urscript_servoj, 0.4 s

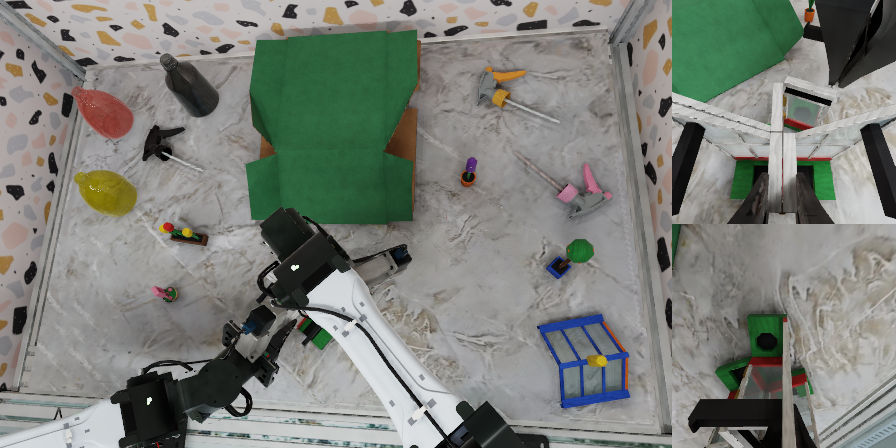R joints 42 99 81 -72 -1 102, 232 -91 113, 0 2 -100, -87 -50 -1, 5. L joints -68 76 31 7 -24 -17, 193 4 103, 65 -51 -56, -63 -78 -2, 18. Camera 146 -210 844, 27 18 -95, 4 -98 -17
servoj([0.7293, 1.7282, 1.4222, -1.2561, -0.0220, 1.7776]) # right
rq_move(242) # right
servoj([-1.1857, 1.3333, 0.5396, 0.1190, -0.4242, -0.2965]) # left
rq_move(205) # left

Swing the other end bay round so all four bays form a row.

servoj([0.7214, 1.6827, 1.3947, -1.2850, -0.0002, 1.3933]) # right
rq_move(255) # right
servoj([-0.9519, 1.2084, 0.4442, 0.1810, 0.0676, 0.0532]) # left
rq_move(255) # left
